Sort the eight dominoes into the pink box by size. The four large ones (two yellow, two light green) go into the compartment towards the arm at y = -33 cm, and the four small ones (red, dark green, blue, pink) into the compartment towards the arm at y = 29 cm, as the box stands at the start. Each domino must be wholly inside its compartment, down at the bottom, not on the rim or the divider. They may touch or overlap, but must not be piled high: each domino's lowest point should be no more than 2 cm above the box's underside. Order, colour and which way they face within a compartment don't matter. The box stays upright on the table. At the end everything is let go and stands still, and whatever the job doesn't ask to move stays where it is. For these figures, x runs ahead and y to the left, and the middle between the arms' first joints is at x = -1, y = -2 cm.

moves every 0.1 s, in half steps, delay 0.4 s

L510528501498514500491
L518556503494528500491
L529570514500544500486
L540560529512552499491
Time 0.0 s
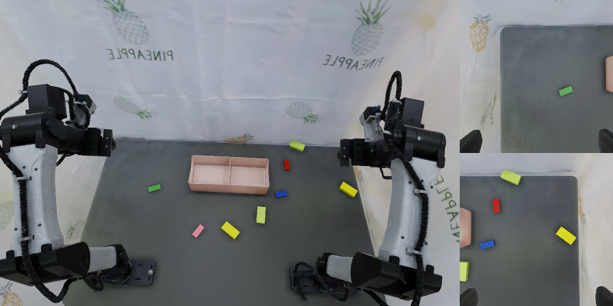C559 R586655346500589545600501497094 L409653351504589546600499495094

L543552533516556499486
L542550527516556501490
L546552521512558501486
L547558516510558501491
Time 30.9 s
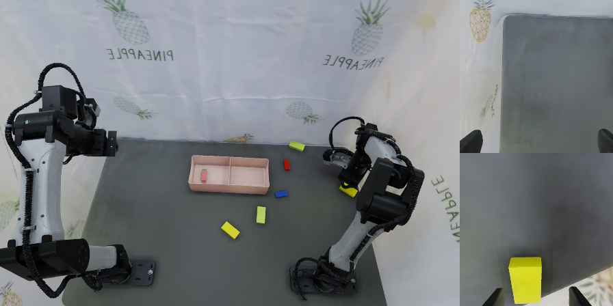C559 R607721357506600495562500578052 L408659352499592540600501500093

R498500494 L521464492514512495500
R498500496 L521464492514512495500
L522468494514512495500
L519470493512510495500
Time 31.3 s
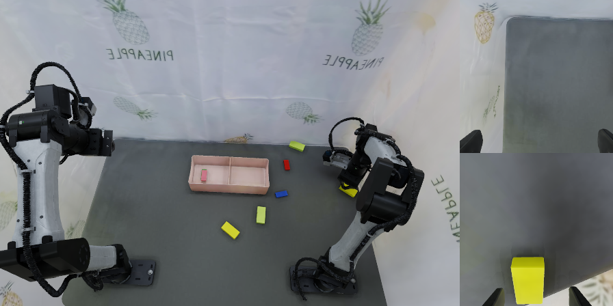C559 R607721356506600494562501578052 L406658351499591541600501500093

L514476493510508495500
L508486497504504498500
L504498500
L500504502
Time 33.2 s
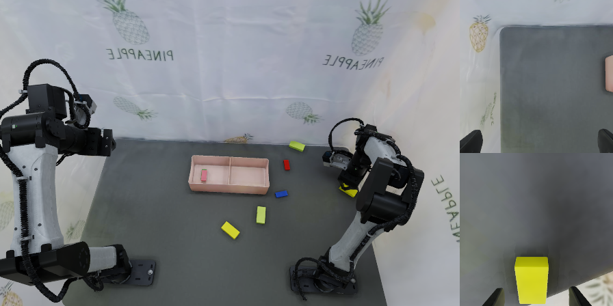C559 R606721356506600493562502578052 L409653351504589546600498494093

R498522498
R500522504
R503522514
R505522516506500498500
R505524516506500498500
R503522516
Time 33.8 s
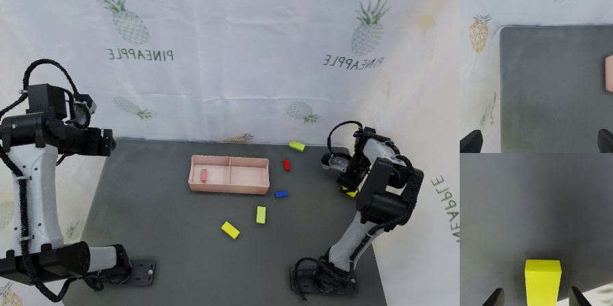C559 R605723353505599490562505578052 L409653351504589546600498494093

R503518514
R505512516
R505510516
R505510516
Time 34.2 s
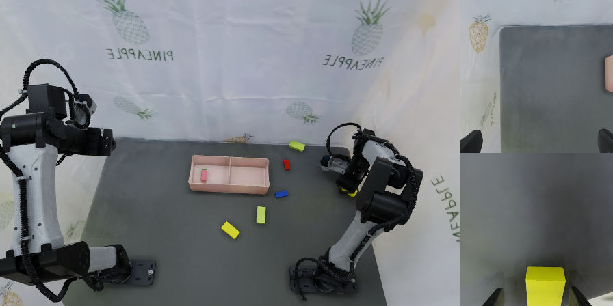C559 R605726353505599491562504578052 L409653351504589546600498494093

R503510514
R503508512
R503504508
R502502504
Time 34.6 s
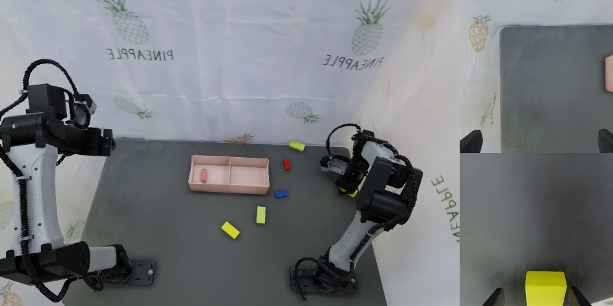C559 R606726353505600491562504578052 L409653351504589546600498494093

hold
hold
hold
R500500498500500500460
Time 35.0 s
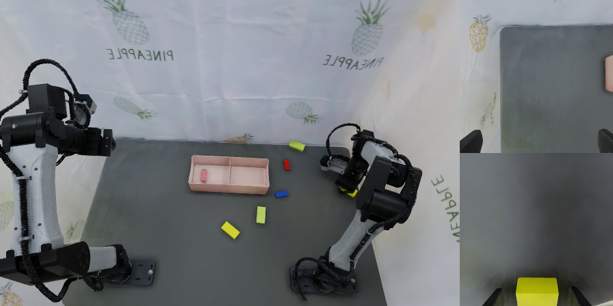C559 R606727355506600493562502578052 L409653351504589546600498494093

R500500498500500500460
R500500498500500500468
R500500500500500500473
R500500500500500500473
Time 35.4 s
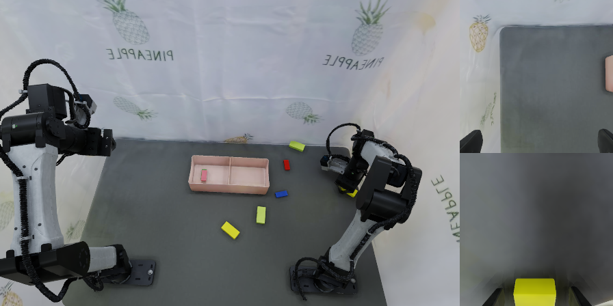C559 R606727355506600493562502578033 L409653351504589546600498494093

R500500500500500500473
R505478510
R507456519
R507456519
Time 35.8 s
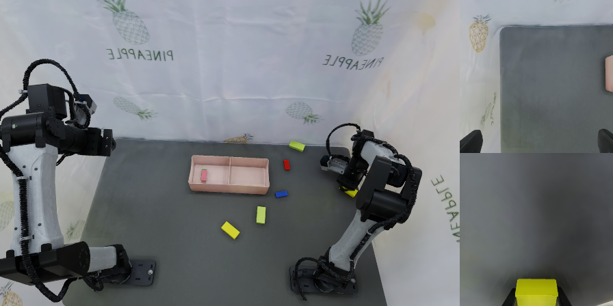C559 R606727355506600493562502578028 L409653351504589546600498494093

R505464514
R500480498
R497486492494500502490
R500486496
R500486498
R500488502
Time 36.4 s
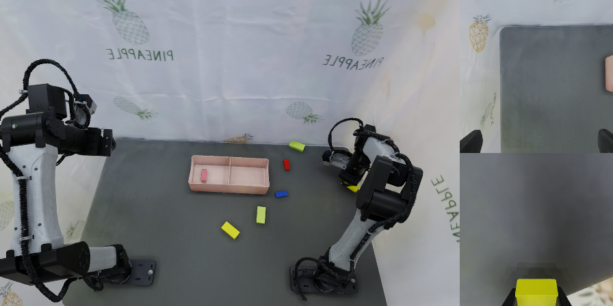C559 R607723358506600495562500578028 L409653351504589546600498494093

R500492502
hold
hold
hold
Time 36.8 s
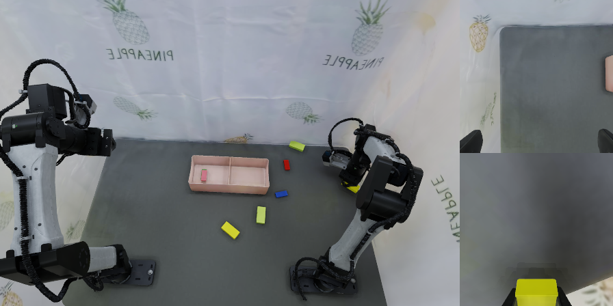C559 R607722357506600494562501578028 L409653351504589546600498494093

hold
hold
hold
R470480506504510502490
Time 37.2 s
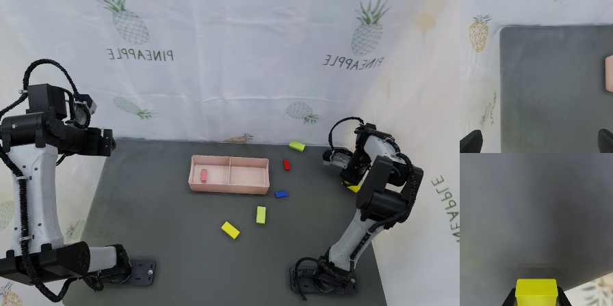C559 R607722357505600493562502578028 L409653351504589546600498494093

R441460512504520502490
R420444506502528504490
R410432501502530504490
R407420493502536504490
R405410491504542504490
R404410501508542503490
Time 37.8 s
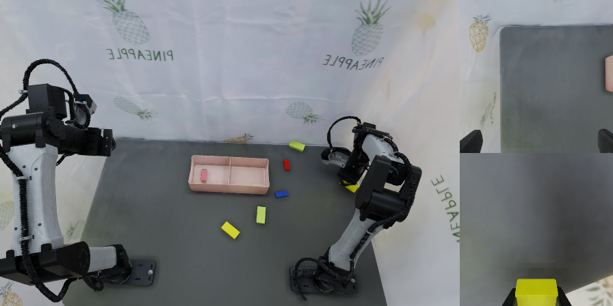C559 R602720358505599491567503575028 L409653351504589546600498495093

R404416505512542503490
R410428509514540503490
R414436508514540503490
R413446513516538505490
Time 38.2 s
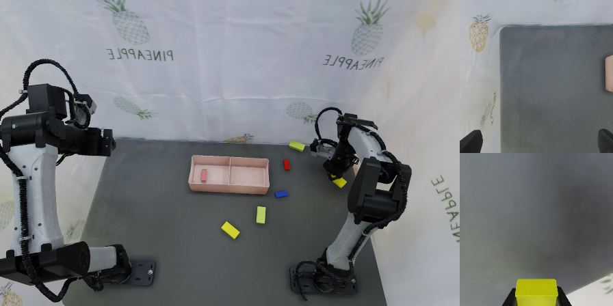C559 R588711360505599490577502564028 L409653351504589546600498495093

R413450515518538505490
R409460515518536505490
R409466517518536505490
R409476513518536505490
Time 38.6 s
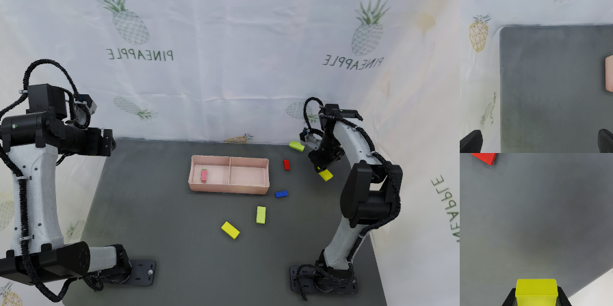C559 R575704362506600494586498552028 L409653351504589546600498495093

R409484511516538505490
R410492507512538503490
R411494511512538503490
R411502513512538503490
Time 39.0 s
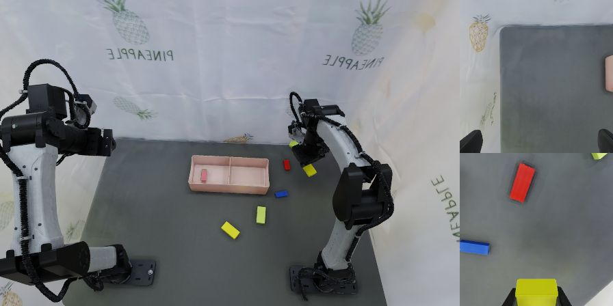C559 R562700365506600500592494539028 L409653351504589546600498495093

R413508511508538501490
R415510514510536501490
R417508522514536501490
R424516526516534501490
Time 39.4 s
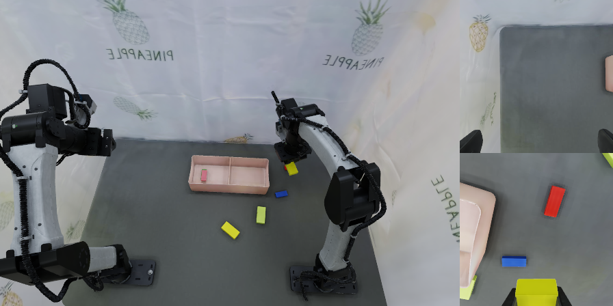C559 R547699365506600503596494526028 L409653351504589546600498495093

R426522532520532502490
R434540533520532502490
R440554535520530504490
R462562527516522503490
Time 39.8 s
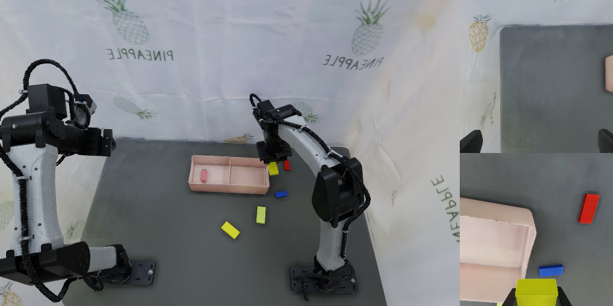C559 R533702366506600505599494512028 L409653351504589546600498495093

R481564515510516501490
R496562504506510498490
R497544508506506500490
R497538508506502500490
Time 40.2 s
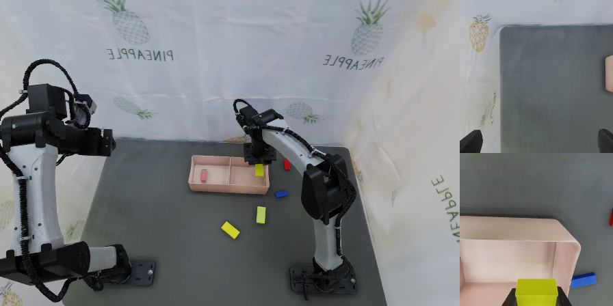C559 R524708368506600508600494499028 L409653351504589546600498495093

R497536508506502500490
R500538504
R500538502
R500536504504500498490
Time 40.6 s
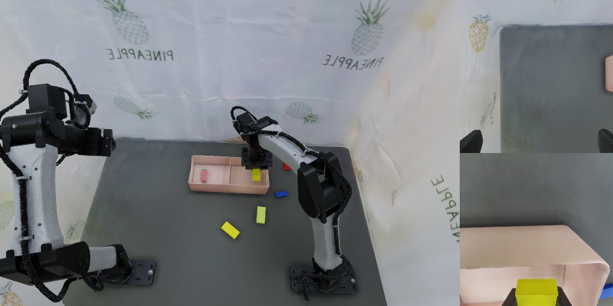C559 R524715367507600507600494496028 L409653351504589546600498495093

R498534506
R500534504
R502532502
R500526504
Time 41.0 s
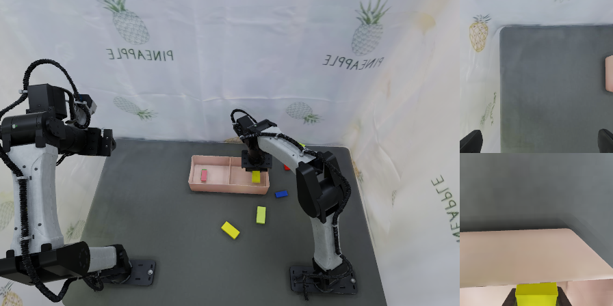C559 R525718366507600506600493495028 L409653351504589546600498495093

R498518506
R499516508
R498516506
R500516504
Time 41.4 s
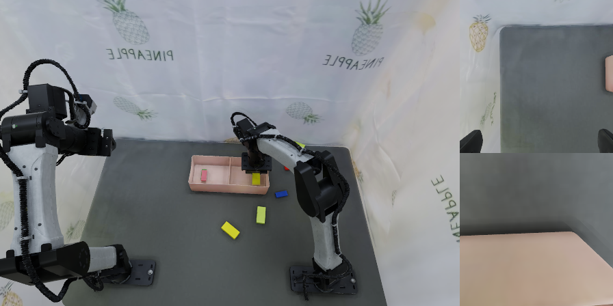C559 R525721366507600505600493495028 L409653351504589546600498495093

R500516504
R500512504
R498506504
R498502504
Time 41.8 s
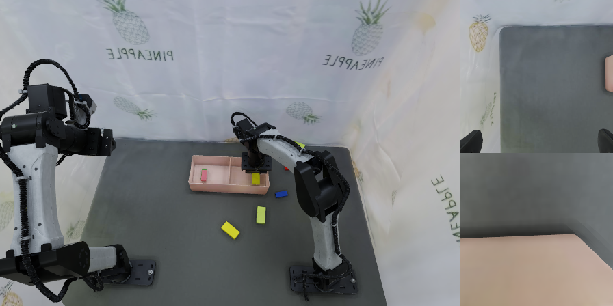C559 R525722366507600506600493495028 L409653351504589546600498495093

hold
hold
hold
hold
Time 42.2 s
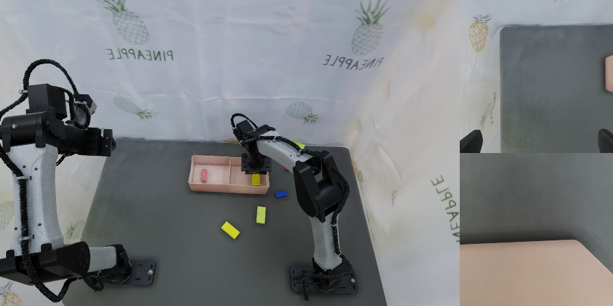C559 R525723367507599508600493495028 L409653351504589546600498495093

R500500498498500498514
R500500498498500498507
R500472498498500498505
R500442498
R502416500502494500500
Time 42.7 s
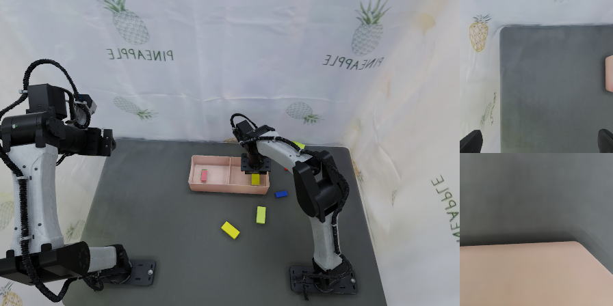C559 R525723367508599509600493495028 L409653351504589546600498495093

R504400502506490500500
R505396510516480503508
R502384522527470508508
R507380538535462515514
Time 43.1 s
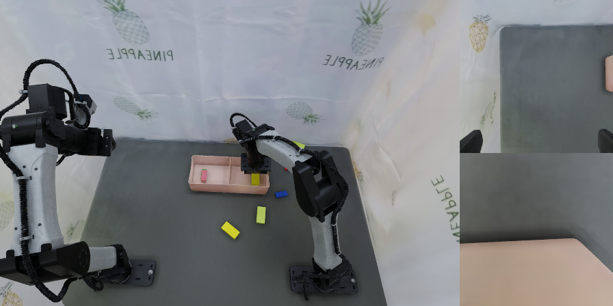C559 R524720368508599508600492495034 L409653351504589546600498495093

R518386549537456517509
R532412558537454517505
R549436565537452517500
R555456562535450517500
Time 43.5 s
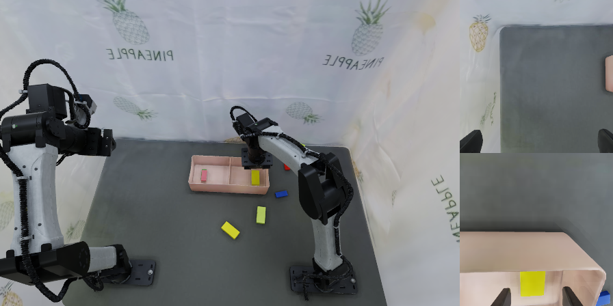C559 R524710369506599514600493505046 L409653351504589546600498495093

R551462562536444519500
R545460561538440523500
R543456563538436525500
R543456561538436525500
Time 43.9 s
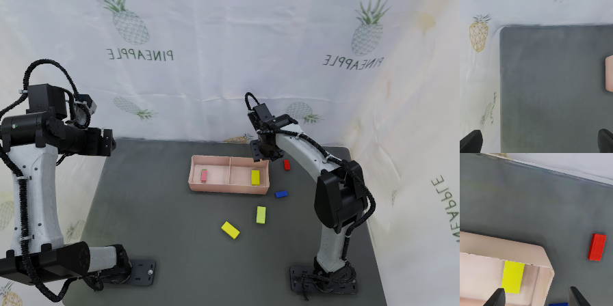C559 R534704375499596527598495522050 L409653351504589546600498495093

R543454561540436527500
R540462555538434529500
R540470551536434529500
R536486545532436530500
